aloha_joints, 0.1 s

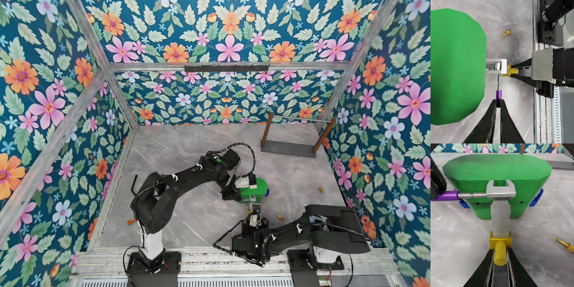R joints 84 98 36 -23 58 85, 163 -85 34, 84 -5 -55, -5 -100 1, 19. L joints -44 106 78 -49 32 38, 216 -28 109, -23 -51 -83, -96 1 27, 7. Camera -114 71 888, 63 0 -78, -2 -100 -1
[-0.762, 1.849, 1.368, -0.855, 0.557, 0.669, 0.08, 1.475, 1.712, 0.622, -0.402, 1.009, 1.491, 0.21]

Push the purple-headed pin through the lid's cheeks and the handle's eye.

[-0.746, 1.830, 1.343, -0.833, 0.555, 0.681, 0.00, 1.474, 1.702, 0.614, -0.375, 1.007, 1.469, 0.00]
